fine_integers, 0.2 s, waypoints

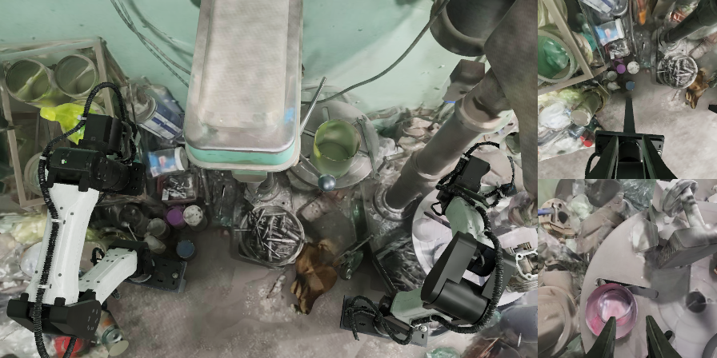R 325 -480 48, 28 -56 -78, -93 -37 -7, 28. L 167 324 196, 24 2 -97, 9 -100 0, 23. Camera -70 -34 1041, 34 7 -94, 20 -98 0
32485,-48034,4831,22156,-15470,8230,2849,16739,32373,19579,-31068,-1328,-3802,2324

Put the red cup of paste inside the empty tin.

32540,-48415,4626,22221,-15478,8169,2742,16738,32374,19575,-31067,-1326,-3800,2370
